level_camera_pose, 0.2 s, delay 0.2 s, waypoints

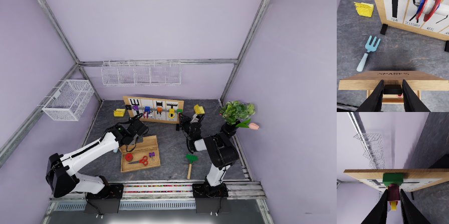R 76 713 553, -42 0 91, 0 100 0, 24. L -207 714 386, -10 85 52, 99 1 17, 36. Camera 886, -1 77 63, 100 1 0
R519678388458500591500600500024 L448679347490585552599501517036

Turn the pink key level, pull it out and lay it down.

R519678388457500590500600500016 L450683351493587549599500514034
